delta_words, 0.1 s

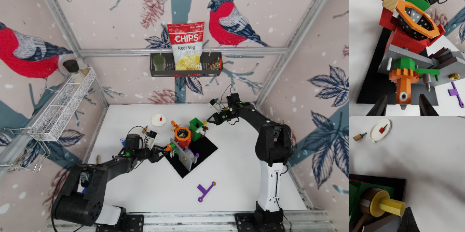R 209 704 563, -68 69 23, 62 38 68, 0. L -65 711 362, 82 44 37, 56 -47 -68, 43. Camera 798, -1 76 65, 100 1 0

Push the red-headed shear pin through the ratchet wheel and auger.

R right 7 down 4 away 7 tipaway 1 cw 1 tipright 1 L left 23 up 20 near 8 cw 1 tipleft 1 open 1
